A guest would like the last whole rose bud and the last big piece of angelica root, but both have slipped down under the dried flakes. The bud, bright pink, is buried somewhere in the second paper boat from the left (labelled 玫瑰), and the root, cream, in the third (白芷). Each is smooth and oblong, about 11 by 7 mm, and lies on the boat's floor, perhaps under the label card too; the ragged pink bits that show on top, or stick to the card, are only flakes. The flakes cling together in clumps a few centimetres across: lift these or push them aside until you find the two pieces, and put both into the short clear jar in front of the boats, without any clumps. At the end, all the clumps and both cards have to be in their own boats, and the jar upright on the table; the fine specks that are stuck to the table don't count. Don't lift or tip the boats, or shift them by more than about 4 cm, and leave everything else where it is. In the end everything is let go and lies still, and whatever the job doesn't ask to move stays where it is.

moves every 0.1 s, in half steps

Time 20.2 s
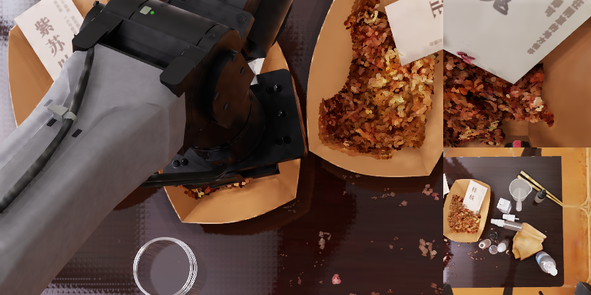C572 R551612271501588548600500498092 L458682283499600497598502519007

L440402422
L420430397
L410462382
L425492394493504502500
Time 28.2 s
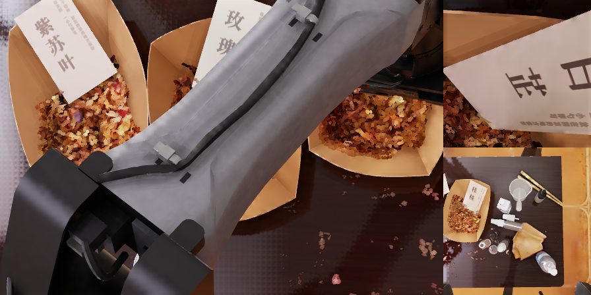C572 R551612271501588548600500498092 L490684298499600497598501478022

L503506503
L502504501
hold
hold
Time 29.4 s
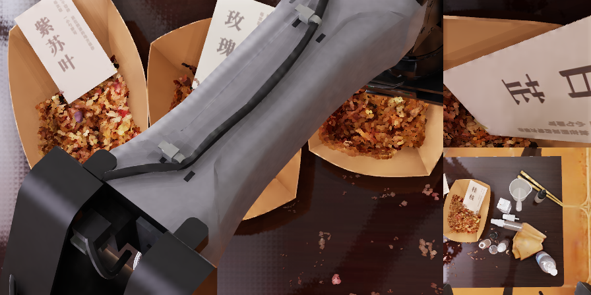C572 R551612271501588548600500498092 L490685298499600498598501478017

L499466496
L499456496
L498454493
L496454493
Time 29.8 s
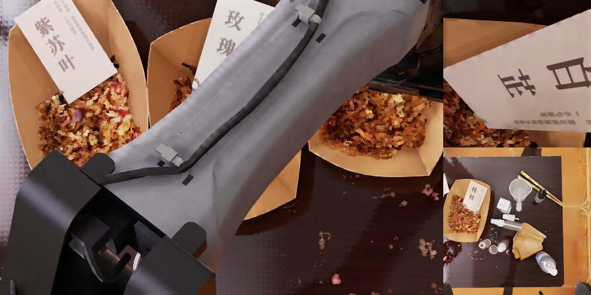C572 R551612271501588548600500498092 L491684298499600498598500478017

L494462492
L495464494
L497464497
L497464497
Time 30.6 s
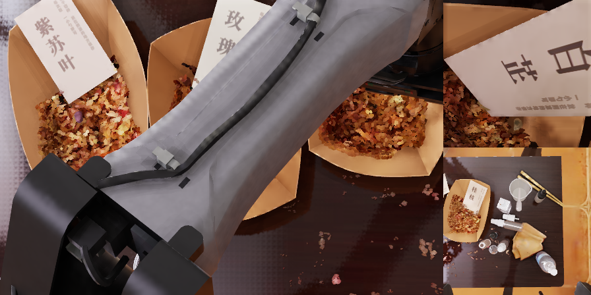C572 R551612271501588548600500498092 L490682297498600496597501478017

L498476499
L499480502
L501484504
L501492504
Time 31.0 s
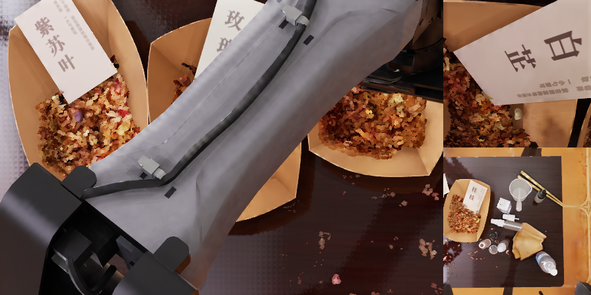C572 R551612271501588548600500498092 L490679297499600497598501478017

hold
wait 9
L490504499
L478504498
L459506496
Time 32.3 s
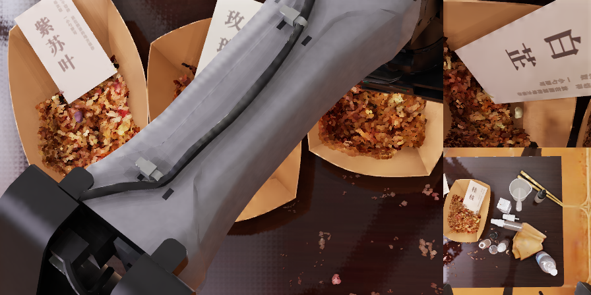C572 R551612271501588548600500498092 L489679296498600497598501478017

L442506498
L446508505
L457510510507502496500
L480520511507502496500
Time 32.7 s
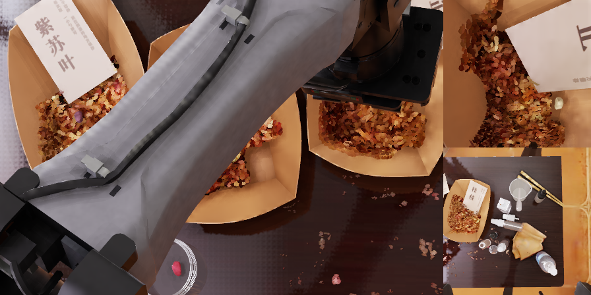C572 R551612271501588548600500498092 L481679295497600495598502480017

L493526508507504498500
L499524510507504498500
L498522508
L498518506
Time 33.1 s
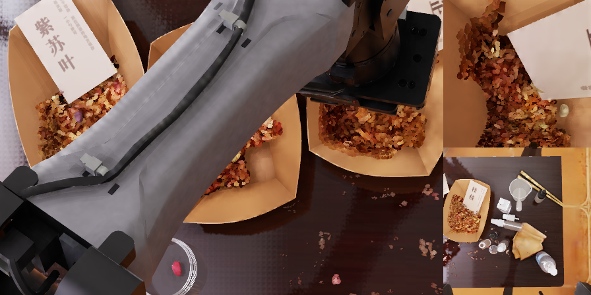C572 R551612271501588548600500498092 L481681296498600497598501479017

L496514505
L497514503
L495514503
L495512503
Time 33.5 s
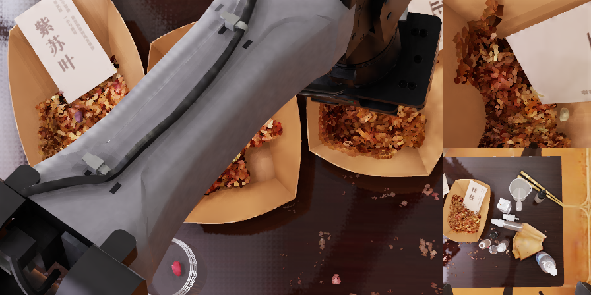C572 R551612271501588548600500498092 L481682296499600497598501478017

L497508503
L499502504
hold
hold
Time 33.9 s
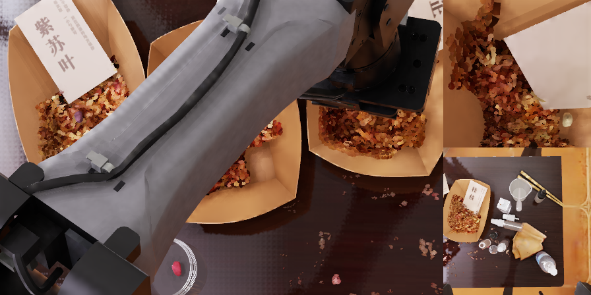C572 R551612271501588548600500498092 L481684296499600497597501478017

L499496502
L499494502
L498496501
hold
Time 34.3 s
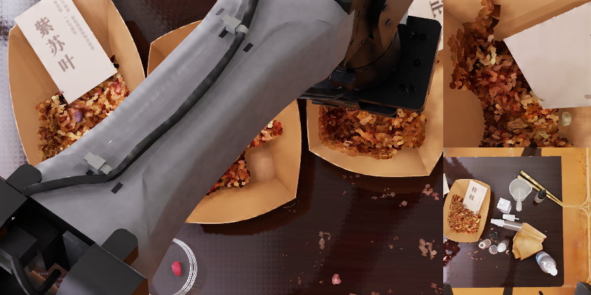C572 R551612271501588548600500498092 L481683296499600498597500477017

hold
hold
hold
L498498499498498499514
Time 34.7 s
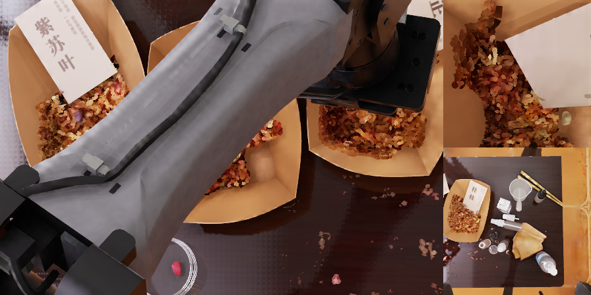C572 R551612271501588548600500498092 L481683296499600498597500478019

L498496499500500500510
L500484500498500499505
L501470498
L504466499500516500495
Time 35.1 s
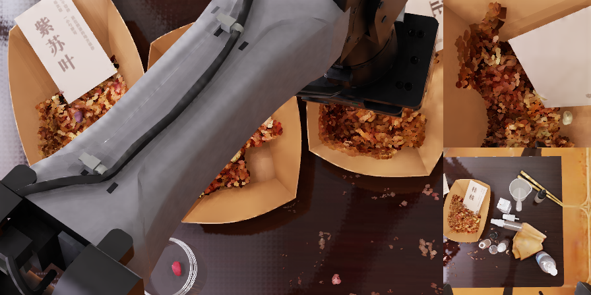C572 R551612271501588548600500498092 L480683296499600498598500478027

L511462499500532500495
L513470498498550501495
L514478494498562501495
L515488490495570503495
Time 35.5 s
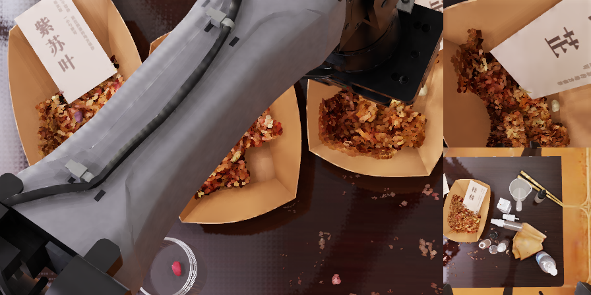C572 R551612271501588548600500498092 L481678298500600500590500457019

L515496486494574505500
L520498487494576505500
L523504486494578505500
L521508485494578505500
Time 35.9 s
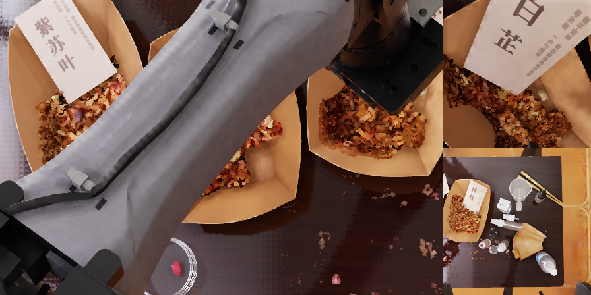C572 R551612271501588548600500498092 L483676298501600502570500429018

L519514487492578506500
L519518487491578508500
L520520487491580508500
L520530483491578510500
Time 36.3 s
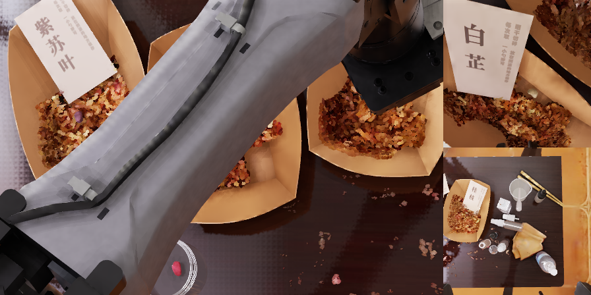C572 R551612271501588548600500498092 L486674299502600504541503409018

L518534480488578511500
L515534484488578511500
L517532486489578509500
L513534485489576509500
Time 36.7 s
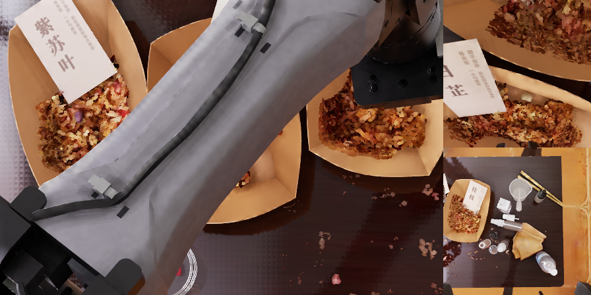C572 R551612271501588548600500498092 L488674299502600504506504400018

L511536483489574509500
L512546481489556509500
L513552483489540509500
L511556484489524509500
